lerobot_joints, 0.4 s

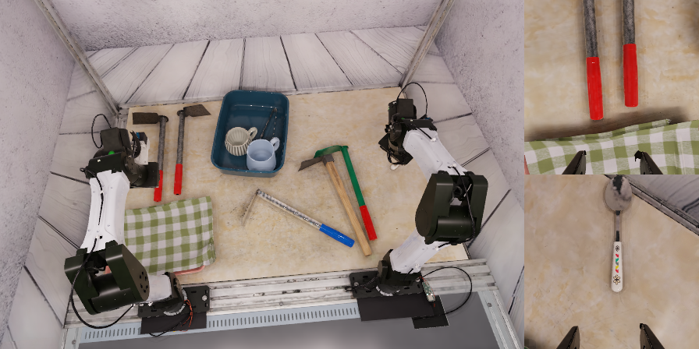R joints -7 97 73 -46 20 45, 370 -412 119, 28 -38 -88, -82 -57 -1, 43. L joints 10 81 70 -55 6 12, 325 350 168, 40 -3 -92, -6 -100 1, 44. Camera -127 45 960, 48 -2 -88, -8 -100 -2
{"right_j1.pos": -7.0, "right_j2.pos": 97.5, "right_j3.pos": 72.9, "right_j4.pos": -45.6, "right_j5.pos": 20.4, "right_j6.pos": 44.5, "right_grip.pos": 47, "left_j1.pos": 10.0, "left_j2.pos": 81.3, "left_j3.pos": 69.6, "left_j4.pos": -55.0, "left_j5.pos": 5.5, "left_j6.pos": 12.3, "left_grip.pos": 47}

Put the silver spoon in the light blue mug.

{"right_j1.pos": -7.5, "right_j2.pos": 99.5, "right_j3.pos": 68.3, "right_j4.pos": -39.9, "right_j5.pos": 22.1, "right_j6.pos": 44.7, "right_grip.pos": 47, "left_j1.pos": 10.0, "left_j2.pos": 81.3, "left_j3.pos": 69.6, "left_j4.pos": -55.0, "left_j5.pos": 5.5, "left_j6.pos": 12.3, "left_grip.pos": 47}
